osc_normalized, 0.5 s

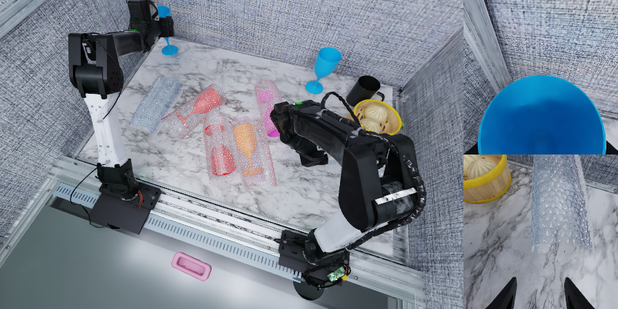R 274 -261 103, 23 -67 -70, -94 -34 1, 49. L 640 450 167, 92 21 -34, 23 -97 1, 79. Camera -91 -80 710, 41 13 -90, 30 -95 0

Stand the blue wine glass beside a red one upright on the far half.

[0.000, 0.000, 0.000, 0.000, 0.000, 0.000, -0.09, 0.003, 0.000, -0.076, -0.003, 0.018, 0.000, -0.42]
